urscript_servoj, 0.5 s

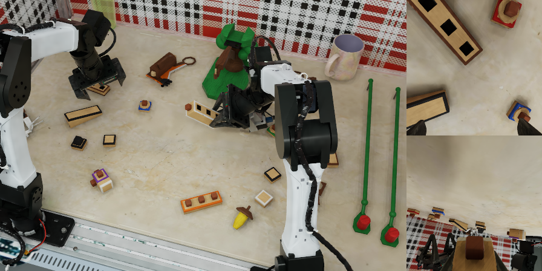R joints 22 117 86 -43 -43 98, 358 -38 85, -7 70 -71, -94 -28 -18, 31. L joints -3 104 76 -47 1 -44, 390 280 74, 26 -3 -96, 63 -76 19, 91. Camera -397 -216 952, 62 17 -77, 27 -96 0
servoj([0.3832, 2.0358, 1.4950, -0.7528, -0.7492, 1.7085]) # right
rq_move(171) # right
servoj([-0.0594, 1.8119, 1.3218, -0.8151, 0.0135, -0.7749]) # left
rq_move(9) # left

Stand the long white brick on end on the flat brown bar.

servoj([0.4093, 2.0721, 1.5778, -0.9309, -0.7768, 1.7806]) # right
rq_move(255) # right
servoj([-0.1615, 1.5189, 1.0586, -0.5569, 0.4353, -0.0318]) # left
rq_move(8) # left
